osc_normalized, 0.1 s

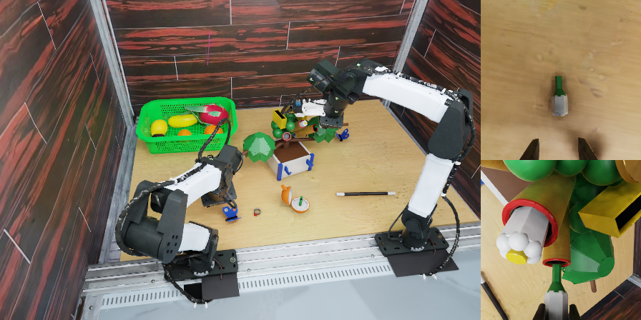R 311 -106 230, 46 -4 -89, 85 -28 45, 18. L 191 252 56, 43 8 -90, 19 -98 1, 35. Camera -462 256 835, 72 -9 -68, -12 -99 0

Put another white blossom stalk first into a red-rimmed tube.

[0.011, 0.008, -0.012, 0.009, -0.001, 0.003, 0.95, 0.000, 0.000, 0.000, 0.000, 0.000, 0.000, 0.22]
